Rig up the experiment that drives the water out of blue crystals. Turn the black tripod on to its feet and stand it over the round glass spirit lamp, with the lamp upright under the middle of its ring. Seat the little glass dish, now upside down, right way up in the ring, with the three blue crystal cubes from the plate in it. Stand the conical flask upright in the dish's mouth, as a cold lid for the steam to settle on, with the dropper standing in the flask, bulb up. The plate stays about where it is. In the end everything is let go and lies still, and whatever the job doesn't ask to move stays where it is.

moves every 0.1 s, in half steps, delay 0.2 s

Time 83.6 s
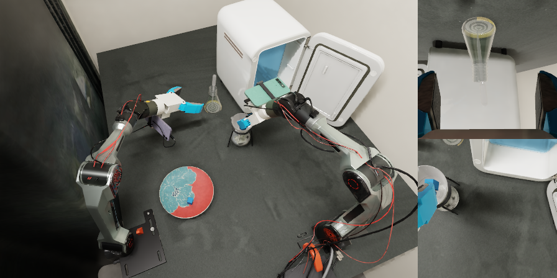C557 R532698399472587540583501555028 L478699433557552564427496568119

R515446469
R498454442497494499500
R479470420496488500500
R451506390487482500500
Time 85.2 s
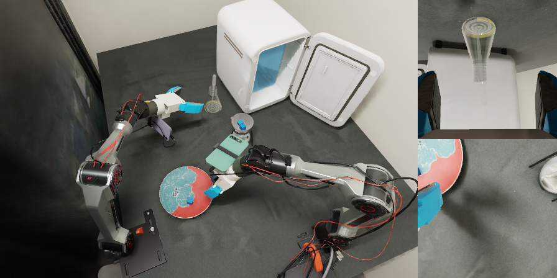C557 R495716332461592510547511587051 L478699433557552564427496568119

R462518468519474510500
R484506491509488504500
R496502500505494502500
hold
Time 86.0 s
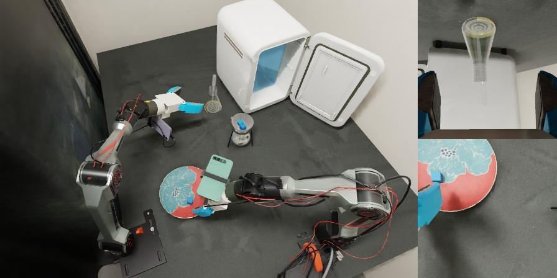C557 R487721324453587513530502595051 L478699433557552564427496568119

hold
hold
hold
hold
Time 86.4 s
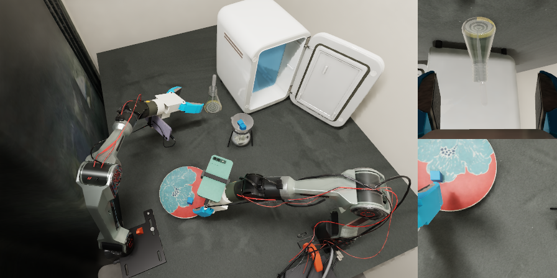C557 R487721324453587513529501596051 L478699433557552564427496568119

R493502504
R487506509
R467516523500498500500
R448522535498496501500
R443524538
R446524534500498504500
R458522523
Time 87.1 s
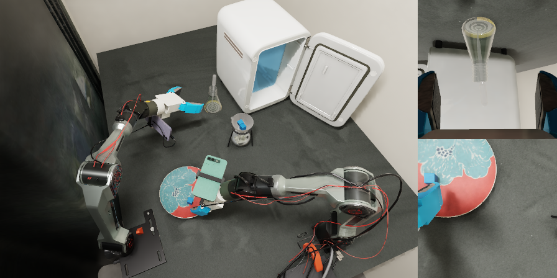C557 R483726327455588512526500597051 L478699433557552564427496568119

R467518518
R477508512
R487506509
R494504506498502501495
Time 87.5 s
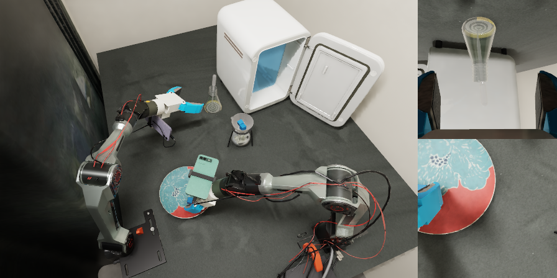C557 R477730330453587513524499597051 L478699433557552564427496568119

R496502505497502499495
R498502505497502499490
R500502504497502499490
R500502504496502500490
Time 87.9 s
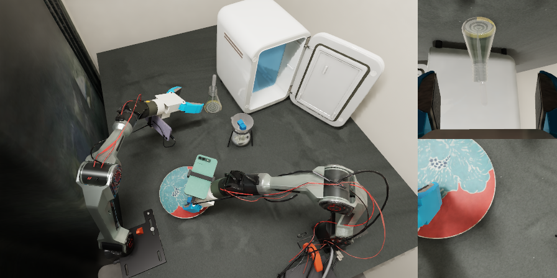C557 R476731330452587513524499597045 L478699433557552564427496568119

R500500504497502499490
R499498503498502501490
R500498500500500500490
R500498500500500500490
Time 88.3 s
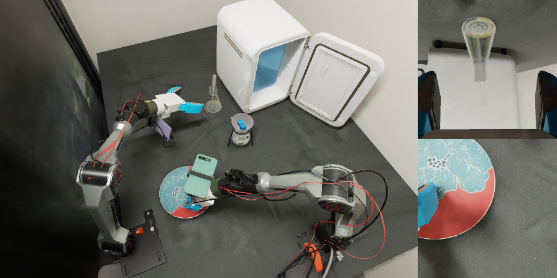C557 R476731331453587512525500597030 L478699433557552564427496568119

R500498500500500500490
R500498500500500500490
R500498500500500500491
R500498500500500500495
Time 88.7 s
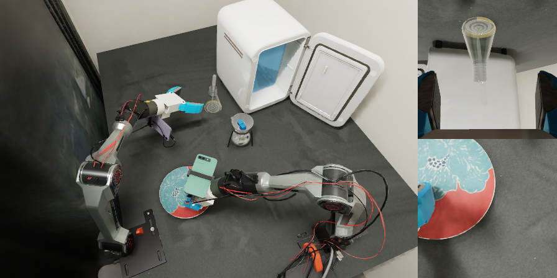C557 R476731331453587512525500597018 L478699433557552564427496568119

R500498500500500500495
R500498500500500500495
R500498500500500500505
hold
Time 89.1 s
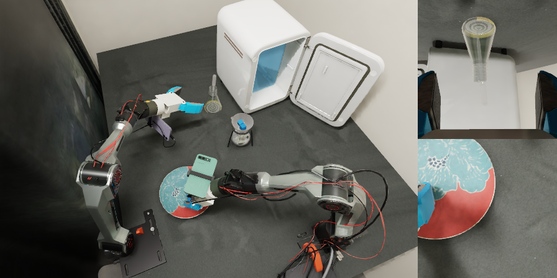C557 R476731331453587512525500597018 L478699433557552564427496568119

hold
R500492500 L509502509500504500493
R500484500 L518502515501508497493
R504460507 L545506537504518491486
R507438512500502500500 L565512553507528485486
R524426544500508500500 L571514559511530478486
R538424570499514498500 L565514553513530474486
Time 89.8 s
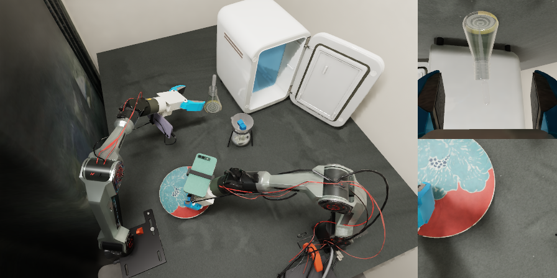C557 R477728331454588511525501597018 L483700438563548561432497573101

R562430601498522496500 L544506535511522478488
R576434614498528496500 L528498521509514484494
R585436618498530496500 L515494507506508490500
R587436617498532496500 L508490502504504495500
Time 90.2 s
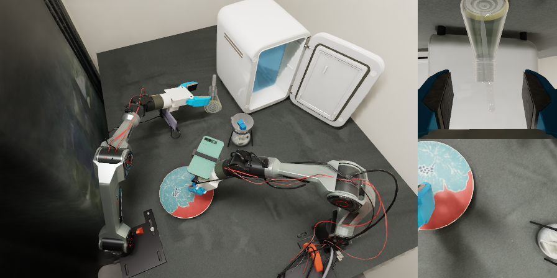C557 R483717343456588515534502594018 L491703445574538555440499580086

R587434617499534498500 L504494500
R588434616499534498500 L504496500
R588434616500536500500 L504496500
R590432615500538500500 L504496500
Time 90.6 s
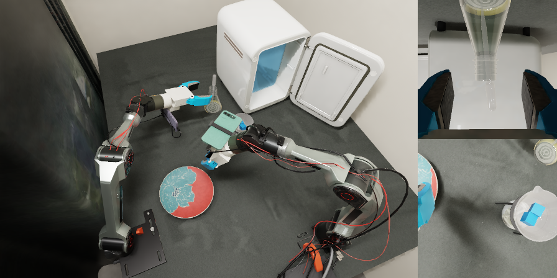C557 R496706363460589522551502586018 L492702446576535555441499581086

R591432612503540501500
R591434612503540501500
R588446607503538501500
R586456603503538501500
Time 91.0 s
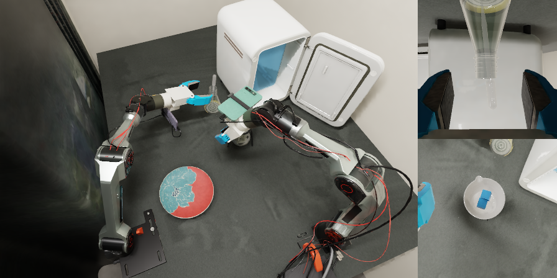C557 R510694383465588531568501573018 L492702446576535555442499581086

R564486576503528501500
R546510555501520502500
R522524527500510500500
R505528513
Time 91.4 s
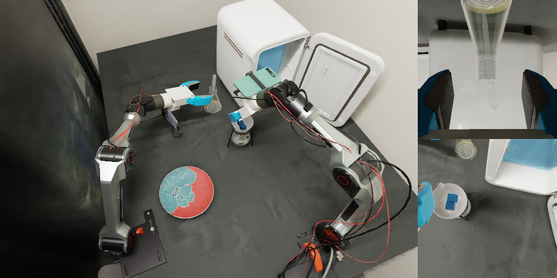C557 R524687400471587540582501557018 L492702446576535554442499582086

R498524505
R496518505
R496510505
R496508505
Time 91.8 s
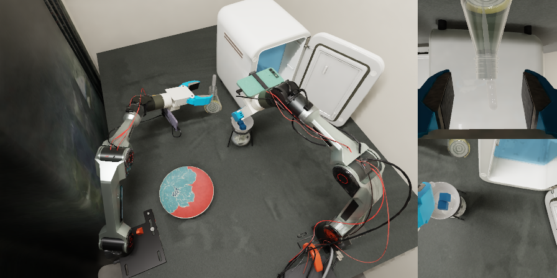C557 R525689401472587540583501556018 L492702446576535554442499582086

R496508505
R496508505
R496508505
R498508501
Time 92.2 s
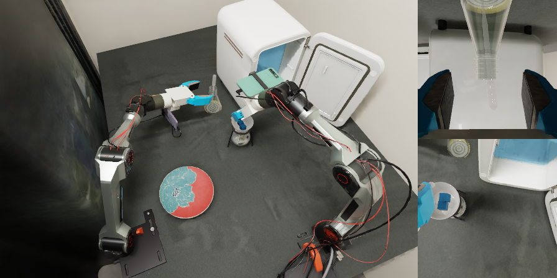C557 R525689402472587541583501556018 L492702446576535554442499582086

R499506498
hold
hold
hold
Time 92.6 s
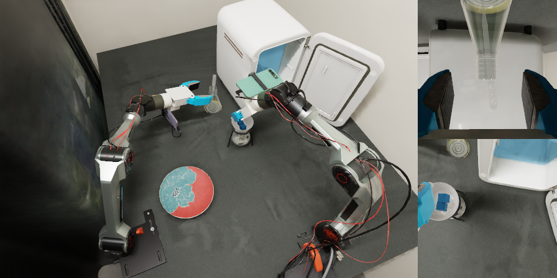C557 R525690402472587540583501556018 L492702446576535554442499582086

hold
R499500494500500500490
R500504488
R502512487
R501516490
R500518496
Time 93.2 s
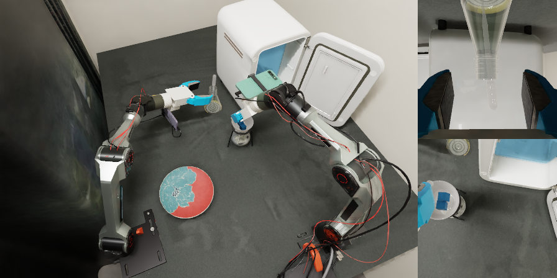C557 R525693401473588539583501556018 L492702446576535554442499582086

R499518498
R497510499
R500502500
R500494500
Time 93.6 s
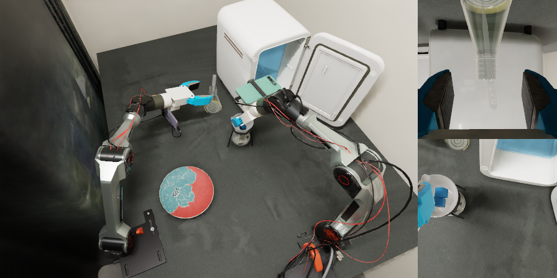C557 R525697400473588539583501556018 L492702446576535554442499582086

R500490500
R500490500501500502514
R500488500501500502511
R500488500501500502507
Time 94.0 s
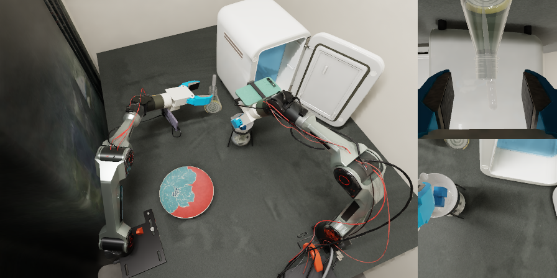C557 R525698400473588539583501556020 L492702446576535554442499582086

R500490500
R500492500
R500494500
R503490496 L506504503
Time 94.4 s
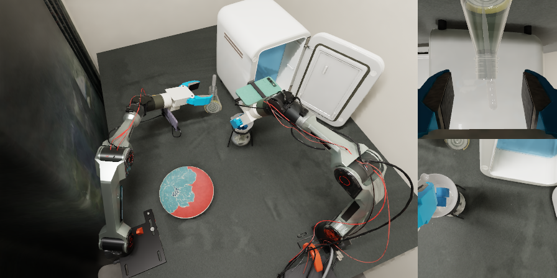C557 R525697400473588540583501556028 L492702446576535554442499582086

R505484493 L512508509
R523468492497506504500 L528520521
R540456494494512506500 L540528531
R578458514485528518500 L551532531
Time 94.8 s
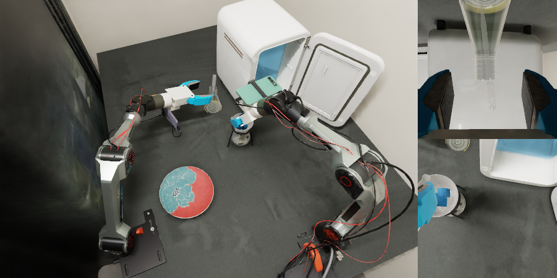C557 R525696400472587540583501555028 L493702447576534555442499582086

R608464535474540528500 L552530529
R625476546466552546500 L545524523
R628486546461556558500 L534518520
R609494536463550566500 L519512515
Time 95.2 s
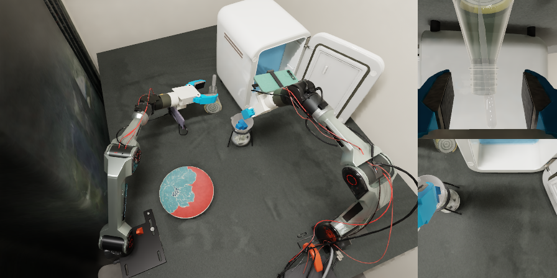C557 R538688404469587539591515540028 L500706452577534554443500582086

R588496527468544570500 L512508509
R552506512475530555500 L507506508499498503492
R524514503482518537500 L506504506501498502492
R503518494487506518500 L506504503501498502485
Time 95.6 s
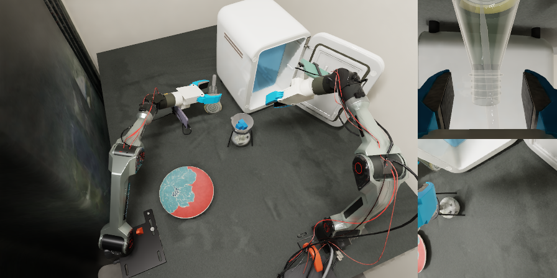C557 R560683413449577539584554503028 L503708454577534554443500582082

R492518489490498510500 L505504502500500500485
R492518489491496505500 L507506501498500501485
R494520489492498502500 L507504501498500501485
R495518491492498502500 L506502499500498500485
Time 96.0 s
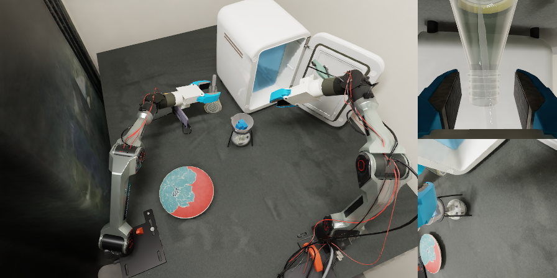C557 R560683413445574538580560500028 L503708454577534554443500582064

R496516493492498502500 L504502498501500502485
R496516493494498501500 L502502499501500502485
R498508496 L498496501500500500485
L496496502501500502485
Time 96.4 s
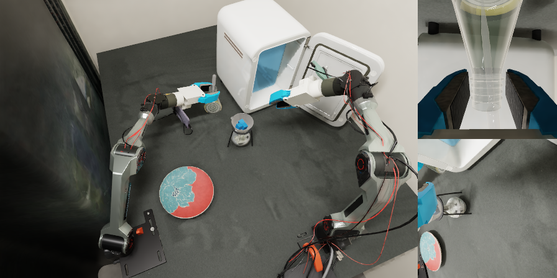C557 R560685412444575535580560499028 L504709454577535554443501582043

L496496502501500502492
L498496501500500500492
L498496501502500499492
hold
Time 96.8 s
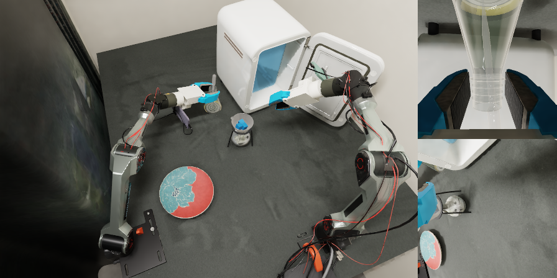C557 R560685412444575535580560499028 L504709454577535554443500582043

hold
R499494507498502508500 L500490500
R496488514497504515500 L501482497
R496468534494510535500 L503456494
R496450550491516550500 L503430489500502500490
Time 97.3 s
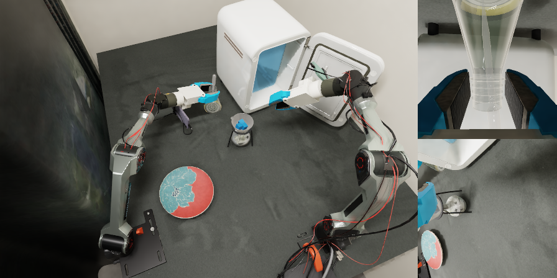C557 R560685412443574535579562497028 L504709454577535554443500582043

R500436562498514556500 L517398468502506499490
R500430564507512551500 L529370445503510496490
R498446547511506533500 L545356419503510496490
R496460530512502518500 L556354403503510496490
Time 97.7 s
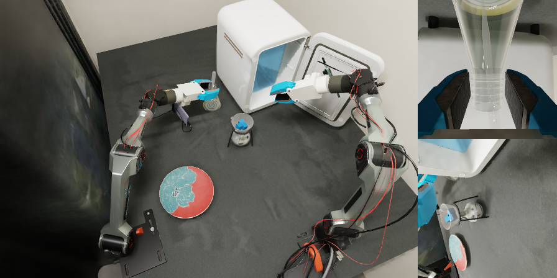C557 R561678422427556539557581488028 L504700452577536553443500582043

R494476515508500507500 L564362392501508497490
R498486508505500502500 L564372388498506496490
R500492504 L563392386498506496490
R500494504 L564404383497508499490
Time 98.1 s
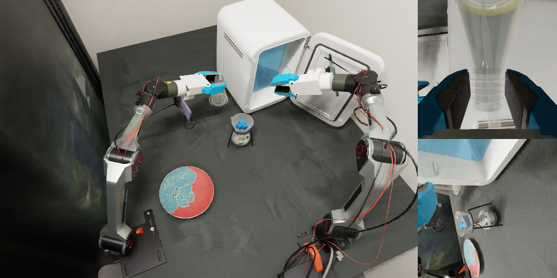C557 R560674425423549541550586491028 L511680439579535550447499585043

R500496504 L565424378499510498490
R500494504 L568440374499512498490
R499496503 L561470391499512498490
L554490416501510497490
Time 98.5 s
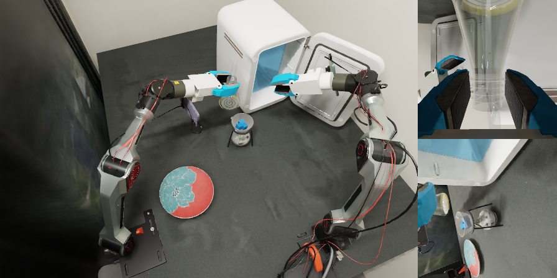C557 R560673425423549542550586491028 L524664416583535544453499589043

L534508454
L522518481
L511508499504496495490
L506494506504496495490
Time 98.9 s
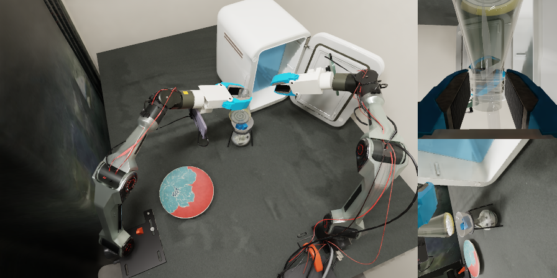C557 R560673425423549542550586491028 L531667404585537538459501591043

L503480505504496495490
L502474504503496494490
L504474503503498494490
L503476501503498494490
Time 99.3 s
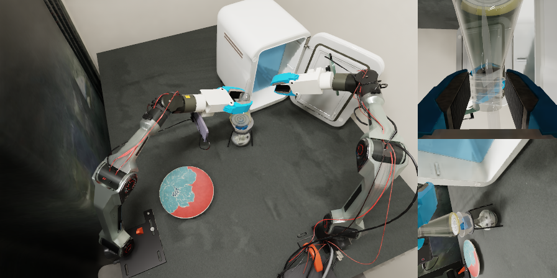C557 R560673425423549542550586491028 L532670404584537538459500591043

L503476501504498495490
L501480502
L501488502
L500494500
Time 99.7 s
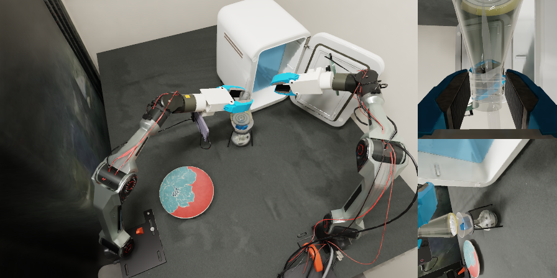C557 R560673426424549542550586491028 L532668405585535539458500591043

hold
hold
hold
hold
